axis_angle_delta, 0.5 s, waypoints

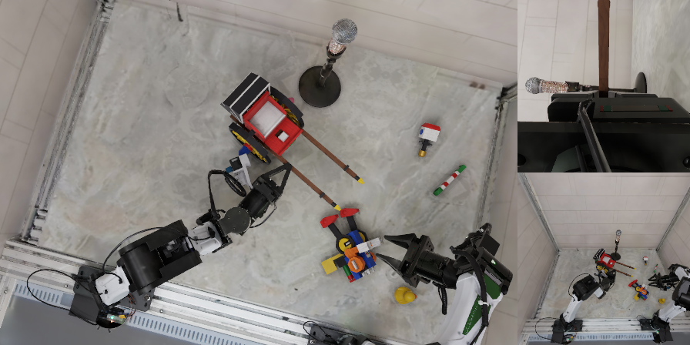R 266 -309 143, 14 76 -64, 94 -30 -15, 43. L 394 -46 115, 88 -47 1, -2 -5 -100, 10. Camera 236 -15 1139, 13 3 -99, 24 -97 0

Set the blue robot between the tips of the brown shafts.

right position: -3.6 -2.7 -2.8; rotation: 0.40 0.62 -0.67 42.2; gripper: 4.3
left gripper: 0.0
